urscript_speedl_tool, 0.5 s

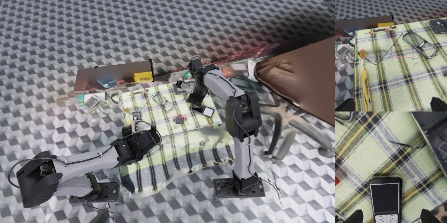R 126 879 520, -5 99 10, 45 -6 89, 69. L -131 819 354, -2 55 84, 100 0 3, 91. Camera 950, -2 89 46, 100 2 0

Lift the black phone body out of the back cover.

speedl(in_tool([-0.001, 0.011, 0.025, 0.00, 0.00, 0.00]), a=5) # right
rq_move(62) # right
speedl(in_tool([0.000, 0.000, 0.000, 0.00, 0.00, 0.00]), a=5) # left
rq_move(2) # left
